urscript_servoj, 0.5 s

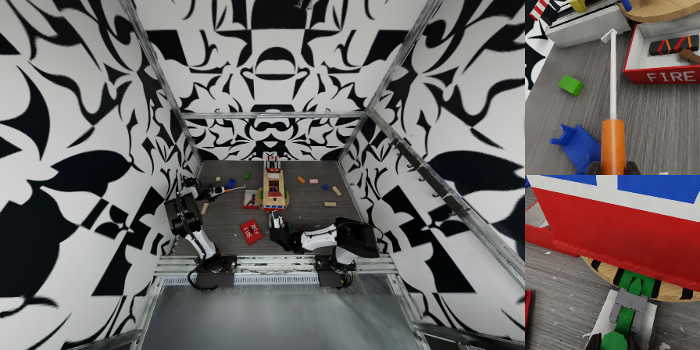R joints 76 96 34 18 46 34, 208 6 74, 82 30 -48, 34 -94 0, 15. L joints 25 106 64 -31 61 106, 384 316 112, 47 -75 -47, -84 -21 -50, 15. Camera -116 79 904, 62 -1 -78, -1 -100 1
servoj([1.3195, 1.6729, 0.5947, 0.3135, 0.8063, 0.6000]) # right
rq_move(213) # right
servoj([0.4329, 1.8467, 1.1108, -0.5377, 1.0560, 1.8558]) # left
rq_move(212) # left

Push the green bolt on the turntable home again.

servoj([1.3102, 1.6703, 0.5853, 0.3480, 0.8007, 0.5778]) # right
rq_move(102) # right
rq_move(255) # left
